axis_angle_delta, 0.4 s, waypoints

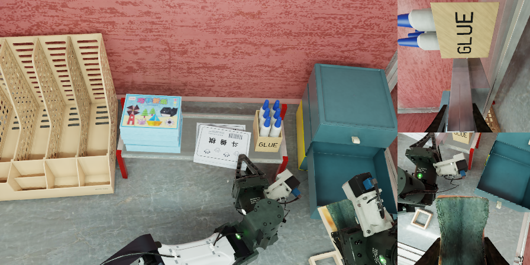R 222 -289 283, 53 18 -83, 31 -95 0, 47. L 435 -123 164, 98 20 0, -1 2 -100, 30. Camera -22 -14 925, 58 -1 -82, 2 -100 2

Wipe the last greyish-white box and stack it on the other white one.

right position: 0.0 0.0 0.0; gripper: 4.2
left position: 0.6 0.2 0.1; rotation: -0.95 -0.32 0.00 1.6; gripper: 6.2
